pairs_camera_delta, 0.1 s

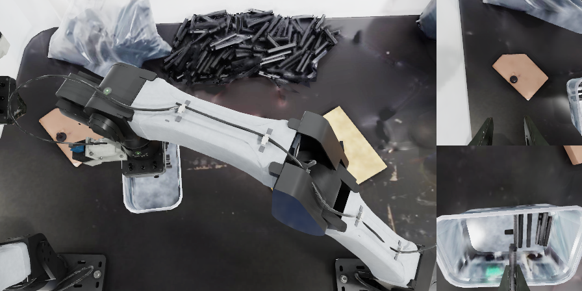R -124 27 669, -2 34 94, -10 -94 34, 6. L -345 -62 605, 3 6 100, 100 2 -3, 34. Camera 706, -2 -38 -92

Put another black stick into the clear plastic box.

R: position x=-4 y=+4 z=-2 rotation rx=-0.5 ry=-0.8 rz=-0.3 grip=-6 | L: position x=+0 y=+0 z=+0 rotation rx=-0.1 ry=+0.0 rz=-0.1 grip=+1
